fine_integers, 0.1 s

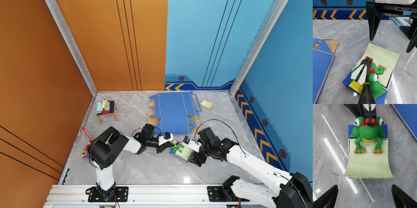R 183 -146 73, 22 39 -90, 86 -51 -1, 87. L 238 -36 63, -1 -94 -34, -100 1 0, 0. Camera -135 49 875, 65 1 -76, 0 -100 -1
18275,-14597,7342,-24763,-14112,-5753,8672,23810,-3594,6262,14489,-14715,10151,0

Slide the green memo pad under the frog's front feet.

19053,-13971,9165,-24379,-14079,-6446,8650,23628,-3493,7352,14461,-14717,10222,0
